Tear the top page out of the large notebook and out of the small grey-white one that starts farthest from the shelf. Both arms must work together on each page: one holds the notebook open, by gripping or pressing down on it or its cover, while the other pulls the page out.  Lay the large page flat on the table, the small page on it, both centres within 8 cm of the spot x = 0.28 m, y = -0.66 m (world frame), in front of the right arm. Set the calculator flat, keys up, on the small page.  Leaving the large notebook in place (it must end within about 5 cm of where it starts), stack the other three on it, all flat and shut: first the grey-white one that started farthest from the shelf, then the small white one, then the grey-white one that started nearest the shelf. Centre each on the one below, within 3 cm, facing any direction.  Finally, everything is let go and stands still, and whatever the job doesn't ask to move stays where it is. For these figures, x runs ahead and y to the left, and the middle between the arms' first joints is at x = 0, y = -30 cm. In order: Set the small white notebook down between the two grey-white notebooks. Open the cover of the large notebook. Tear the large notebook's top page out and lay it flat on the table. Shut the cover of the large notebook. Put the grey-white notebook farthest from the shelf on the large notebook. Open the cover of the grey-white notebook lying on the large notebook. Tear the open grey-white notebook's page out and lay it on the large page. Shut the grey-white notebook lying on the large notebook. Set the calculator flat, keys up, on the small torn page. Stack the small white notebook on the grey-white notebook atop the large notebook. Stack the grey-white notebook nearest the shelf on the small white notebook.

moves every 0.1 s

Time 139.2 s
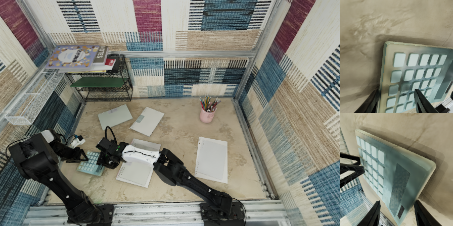C551 R399715336434575497575566495050 L373720342543590498590457497051

R488448509503500510500 L524467494498499488500
R488452510504500510500 L524470494498499488500
R489459510504501510500 L525473493498499488500
R490465510504501510500 L525475492498499489500
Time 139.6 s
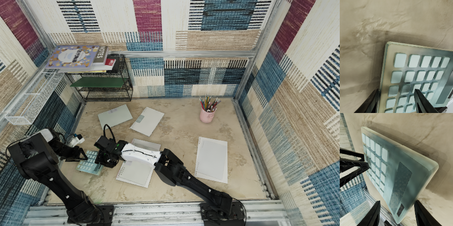C551 R399711335434575497575566495050 L373718343543590498590457497051

R490466511504501510500 L525476492498499489500
R490466511504501510500 L525476492498499489500
R490466511504501510500 L525476492498499489500
R490467511504501510500 L525477492497499489500
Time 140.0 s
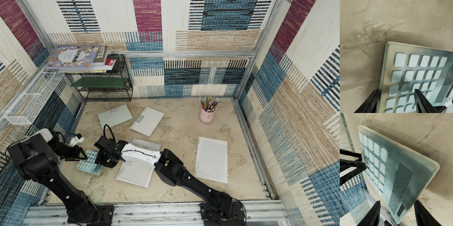C551 R399711335434575497575566495050 L373716343542591500591458496051

R490467511504501510500 L524482490496499488500
R490467510504501510500 L524486489495499488500
R490467510504501510500 L524488488494499488500
R490467511504501510500 L524488488494499488500
R493466511504501509500 L527487487494499488500
R497464512504501509500 L530485487494499488500
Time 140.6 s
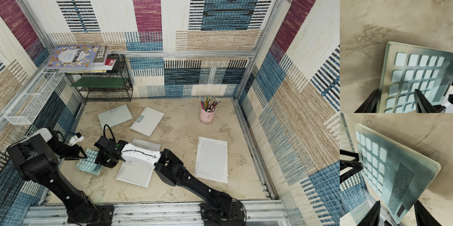C551 R399711335434575497575566495050 L373715344542591501590458496051

R503461513504501509500 L536481486493499488500
R509457513504501509500 L542479485493499488500
R513450517505501510500 L545480485492499490500
R515444521506501512500 L545483485492498491500
